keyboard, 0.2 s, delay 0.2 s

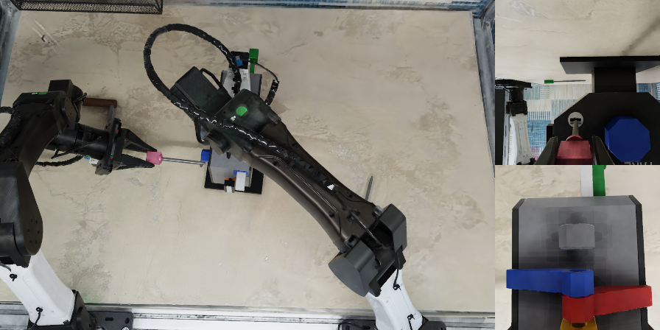R -14 804 344, 6 87 48, 99 -1 -12, 76. L -190 898 300, 86 51 -9, 11 -1 99, 24. Camera 1002, 1 95 30, 100 -1 0

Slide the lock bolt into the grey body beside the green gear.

R> x40 L> d5 x24
